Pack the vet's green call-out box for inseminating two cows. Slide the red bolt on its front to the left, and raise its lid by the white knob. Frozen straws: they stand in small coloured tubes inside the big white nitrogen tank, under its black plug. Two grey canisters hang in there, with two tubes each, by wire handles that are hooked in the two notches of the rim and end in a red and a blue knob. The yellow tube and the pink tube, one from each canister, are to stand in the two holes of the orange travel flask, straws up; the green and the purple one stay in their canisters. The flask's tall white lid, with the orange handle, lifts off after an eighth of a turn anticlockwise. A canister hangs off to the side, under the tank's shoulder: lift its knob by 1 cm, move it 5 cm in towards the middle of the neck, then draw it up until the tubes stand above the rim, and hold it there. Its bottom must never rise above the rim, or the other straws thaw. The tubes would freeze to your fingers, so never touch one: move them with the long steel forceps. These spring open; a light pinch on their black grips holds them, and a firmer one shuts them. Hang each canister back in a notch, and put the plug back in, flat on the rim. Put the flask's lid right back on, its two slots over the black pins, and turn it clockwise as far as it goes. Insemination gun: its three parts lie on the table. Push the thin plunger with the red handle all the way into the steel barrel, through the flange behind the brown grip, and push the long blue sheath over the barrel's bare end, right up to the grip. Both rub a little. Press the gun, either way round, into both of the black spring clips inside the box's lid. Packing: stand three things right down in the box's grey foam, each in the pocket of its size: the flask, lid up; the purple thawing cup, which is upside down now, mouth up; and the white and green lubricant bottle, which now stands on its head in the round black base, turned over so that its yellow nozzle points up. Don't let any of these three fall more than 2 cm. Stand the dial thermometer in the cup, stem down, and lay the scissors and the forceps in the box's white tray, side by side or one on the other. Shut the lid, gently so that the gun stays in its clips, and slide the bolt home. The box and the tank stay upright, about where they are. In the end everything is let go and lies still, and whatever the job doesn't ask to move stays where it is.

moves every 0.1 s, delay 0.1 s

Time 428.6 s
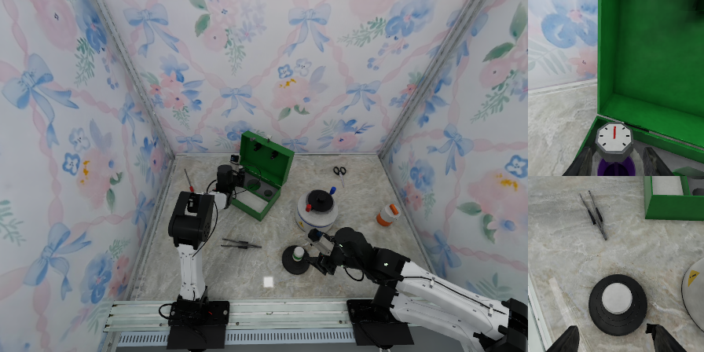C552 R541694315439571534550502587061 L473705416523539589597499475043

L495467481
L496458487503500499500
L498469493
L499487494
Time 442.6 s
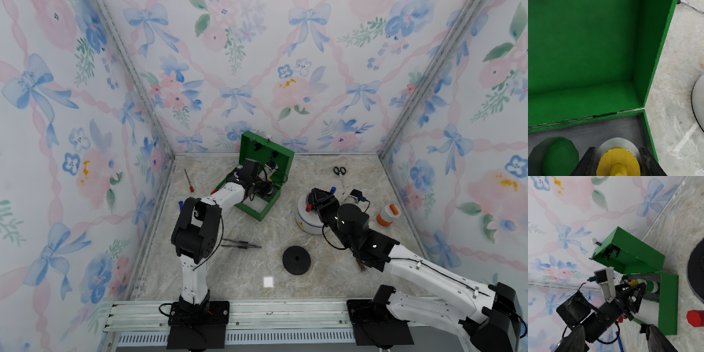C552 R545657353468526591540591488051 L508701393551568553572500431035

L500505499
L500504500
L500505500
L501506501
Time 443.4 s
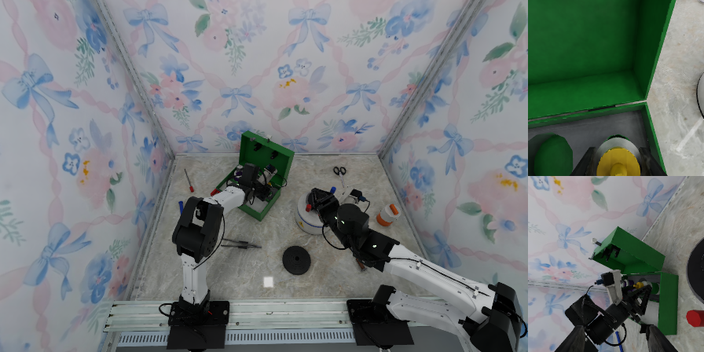C552 R545657353468526591540591488051 L508706392551567553572500431035

L500503501
hold
hold
hold
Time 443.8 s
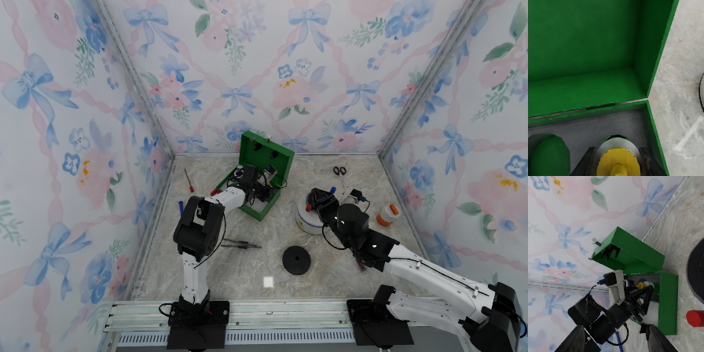C552 R545657353468526591540591488051 L508707392551568553572500431035

hold
L501500502501500499490
L502502504502500498490
L502510504
L501517503
L500519501500500499490
L500516501500500500490
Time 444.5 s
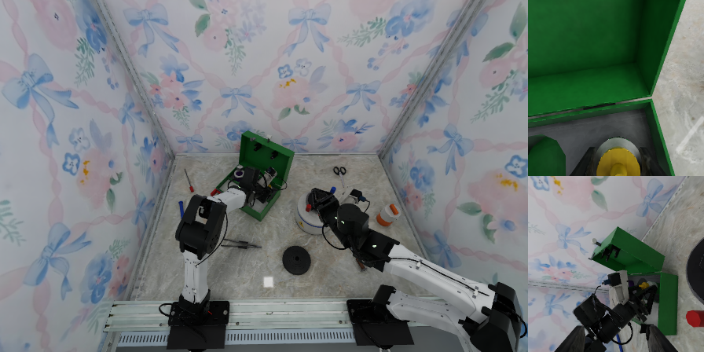C552 R545657353468526591540591488051 L508713392551568553572500431035

L500507501
L499506500
L499506500
L499506500
L499506500
L499506500
L499506500
L499506500
L499506500
L499506500
L499506500
L499506500
L499506500
L499506500
L499506500
R507506508500500490481 L499507499499500500514
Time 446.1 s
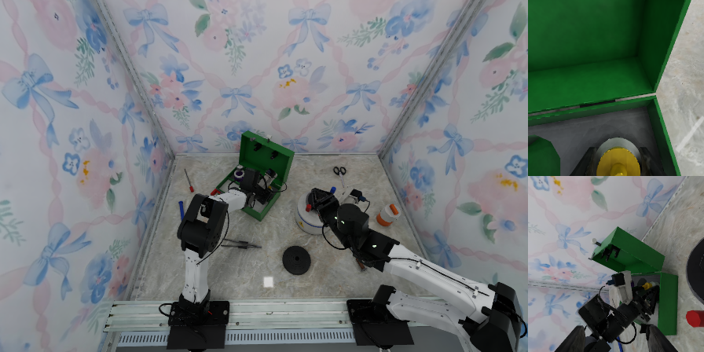C552 R545657353468526591540591488051 L508713393551567553572500431035

R514511515500500480481 L499507498499500500511
R528518532498502469490 L496503493497500501508
R537519543497502463500 L492497487495500502500
R543518552495500461500 L489483486496500501500
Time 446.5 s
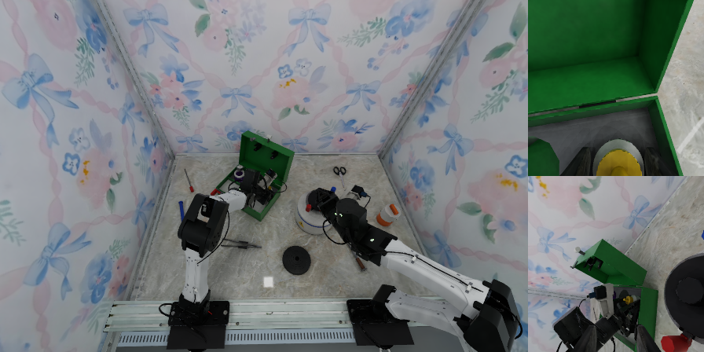C552 R554664362482534592559579482033 L508714393551567554572500431046

R543519554493497461500 L486470483498500501500
R542522554491493463500 L488468485
R541524554490490465500 L491469491501500499500
R540528553490486467500 L494479495
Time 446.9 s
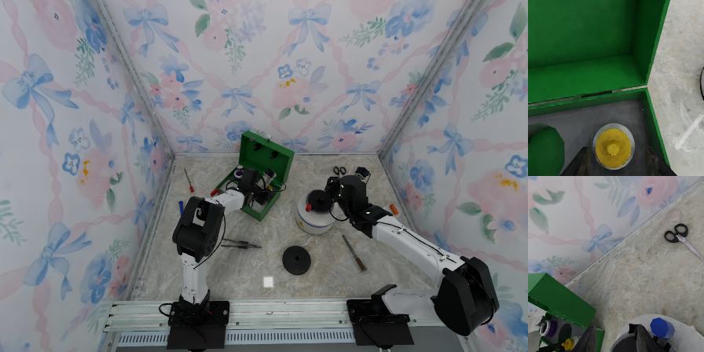C552 R572673381500547588582550473033 L506707390551567553572500431046

R539530554489483469500 L495488494
R536533553489479472500 L496491494
R534534554490477474500 L496491494
R532538551490475478500 L496490494
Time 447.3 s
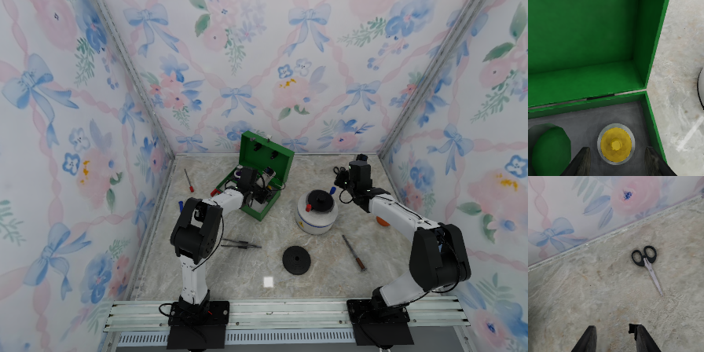C552 R589686399506559581595521478033 L506707390551567554572500431046

R530541550491475480500 L496490495
R525537547494479485500 L497490496
R521533544497483489500 L498492497
R510530535499487494500 L500496498
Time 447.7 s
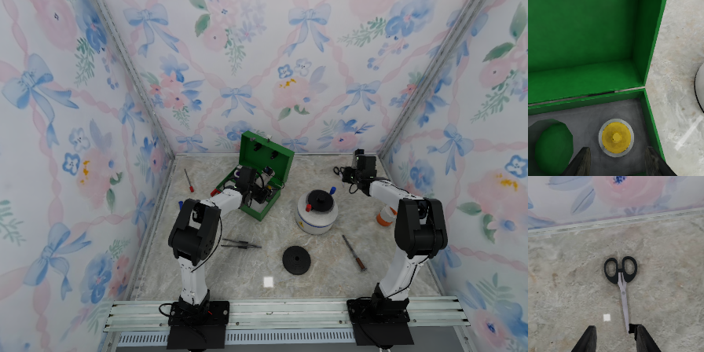C552 R602702413504566575600502492033 L505705389551567553572499431046

R503528530501491497500
R497521521501493499500 L500502499
R494515516502495500500
R494503513503496501500
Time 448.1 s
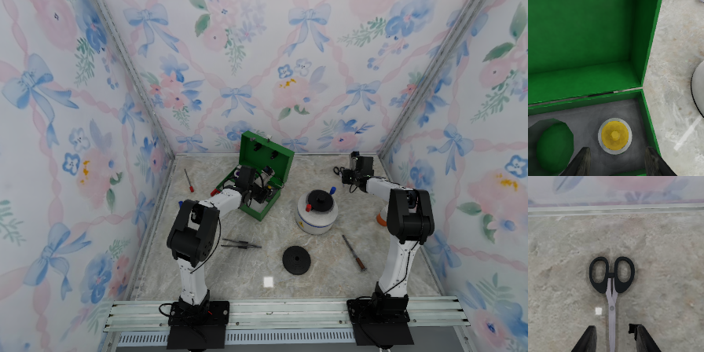C552 R604713418503569572600499497033 L505704389552568553572499431046

R494495511504497501500
R495492510504497501500
R495493509504497502500
R494494509503497502500
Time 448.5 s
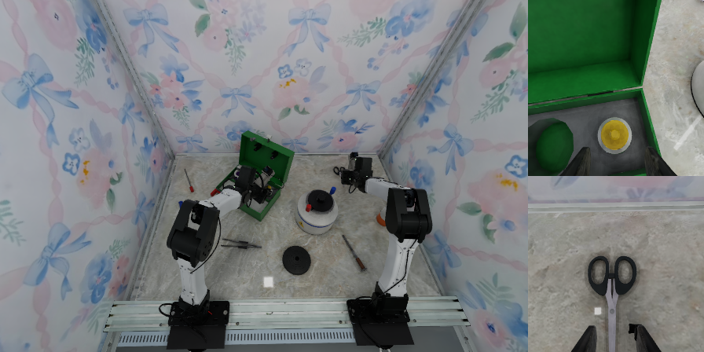C552 R604714419503569573600499498033 L505704389551568553572499431046

R494494508503497502500
R495495507502498501500
R497498504
R498501501
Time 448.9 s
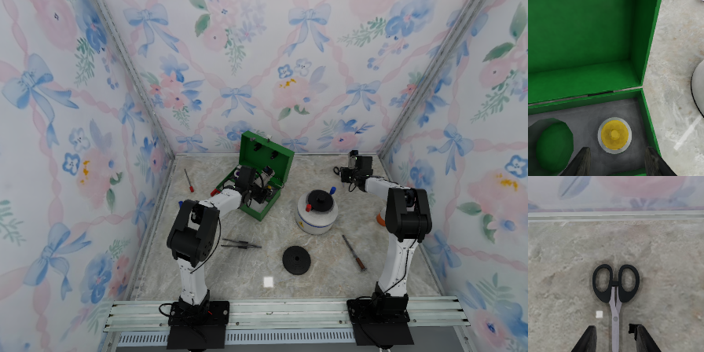C552 R603712421501567575600500499033 L505704389551568553572499431046

R498502500
R499502499
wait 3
R500504503501500500500
R501506507502501500500
R501518511
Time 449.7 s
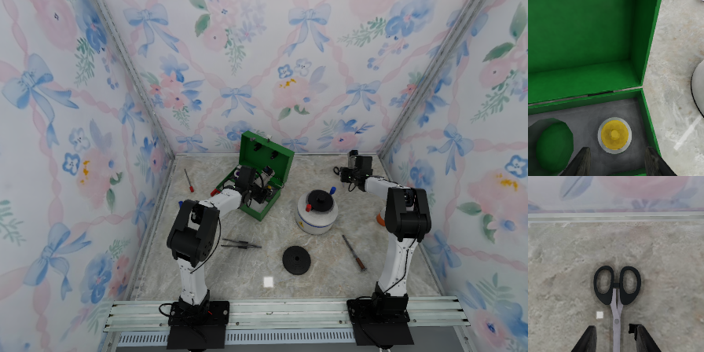C552 R603713422500567575600500500033 L505704389551568553572499431046

R501525514
R502527514500501500500
R502525512
R502514509
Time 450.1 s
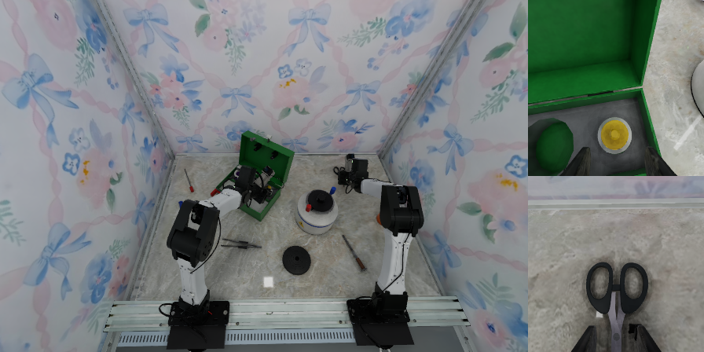C552 R603724425500568573600500500033 L505704389551568553572499431046

R502505507
R502501504
R501501502
R501500501
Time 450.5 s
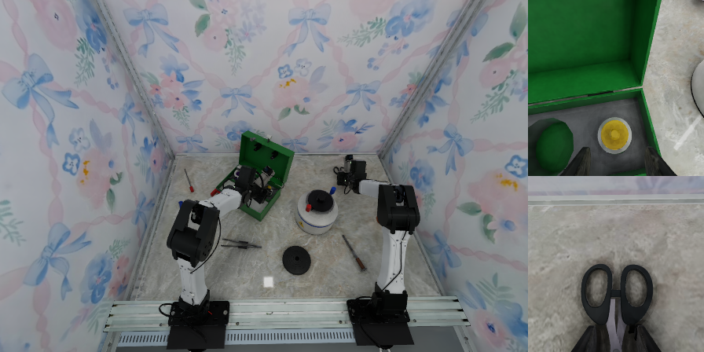C552 R603725426500567574600500500033 L505704389551568553572499431046

hold
hold
hold
R501500500500501500467 L489499493498495501500
R500500500500500500467 L479497486496490502500
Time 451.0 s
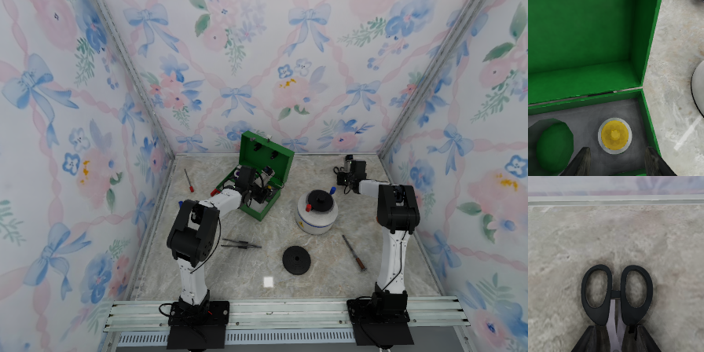C552 R603725426500567575600500500014 L505705388551568553572499431046

R500502499499500500486 L460488469494485503500
R500503498499500500487 L445474459494480503500
R500499496497500500487 L435466450494477503500
R500495493495500500490 L433467447494476503500
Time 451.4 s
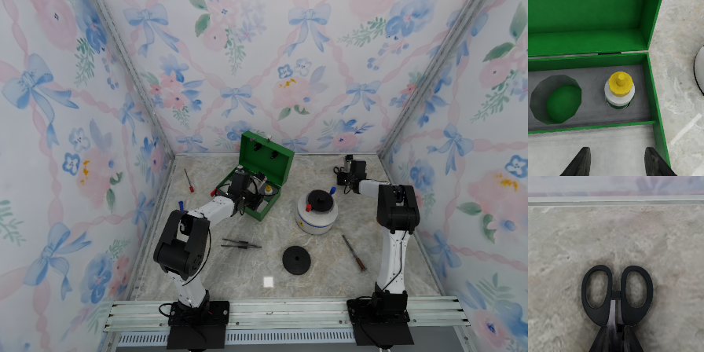C552 R603725426500567575600500500014 L491700376541572556581498442046

R497481489494500500490 L434474443492476503500
R494467485493499501490 L434480440489477504500
R483451473492496502490 L437480445490478503500
R471435465492494502490 L441479449492479503500
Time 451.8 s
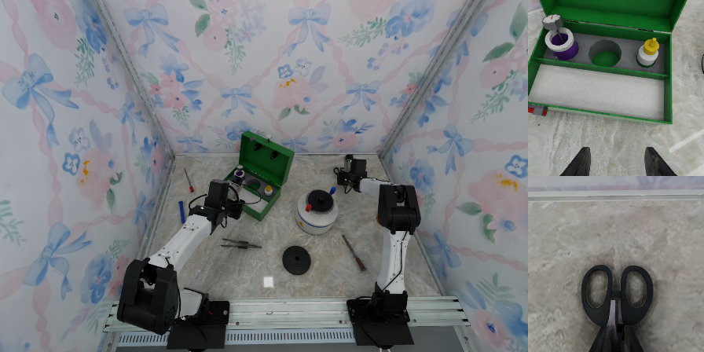C552 R602721422499573569600500500014 L470686359526572564593499464046

R456423459494490503490 L454484460494483502500
R446423452494487505490 L465489470495486501500
R443433445492486505490 L479499481495491501500
R445444441490486505490 L487504488495494501500
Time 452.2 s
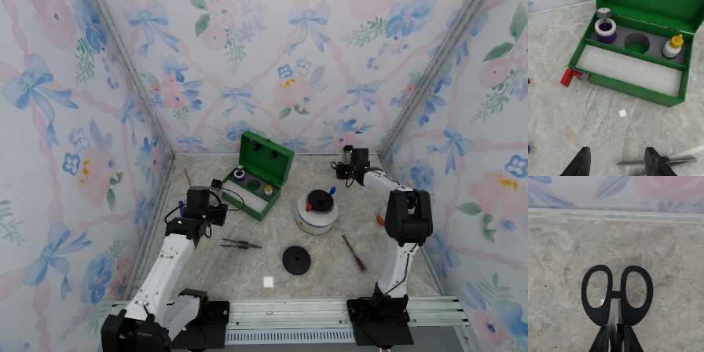C552 R589698415491572568599503511014 L460680352518572567597499475046

R443451441489485505490 L493504492496496500500
R441451443491484506490 L495503494497497500500
R436449448494483506490 L496502495497497500500
R432444452498482507490 L496502495498497500500
